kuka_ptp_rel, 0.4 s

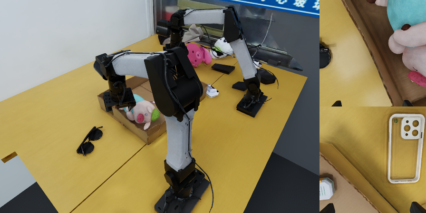R joints 15 124 115 -76 15 58, 435 -236 135, 14 -22 -96, -69 -72 6, 83. L joints -8 96 76 -58 5 22, 347 246 134, 21 -12 -97, -51 -86 -1, 64. Camera -134 586 651, 48 -58 -66, -77 -64 1

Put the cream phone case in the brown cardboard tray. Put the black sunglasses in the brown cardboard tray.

R: PTP_REL {A1 -3.10, A2 -3.85, A3 -7.46, A4 3.69, A5 -0.96, A6 -2.85}
R: GRIP(84.0)
L: PTP_REL {A1 9.71, A2 3.01, A3 1.16, A4 -0.88, A5 4.97, A6 16.58}
L: GRIP(73.0)
